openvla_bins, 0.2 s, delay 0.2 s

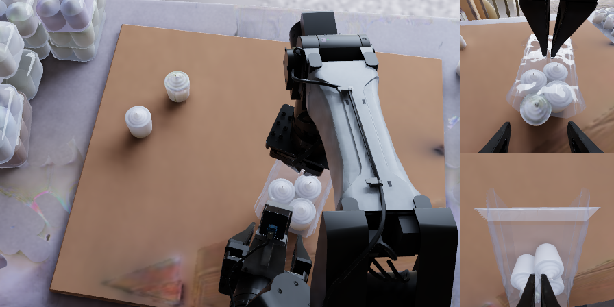R 103 19 792, 0 45 89, 91 36 -18, 8. L 59 113 770, 25 -56 79, 96 24 -13, 61. Camera 806, 0 -44 -90

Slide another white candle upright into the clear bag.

128 128 128 128 128 128 0 110 116 130 128 130 129 167
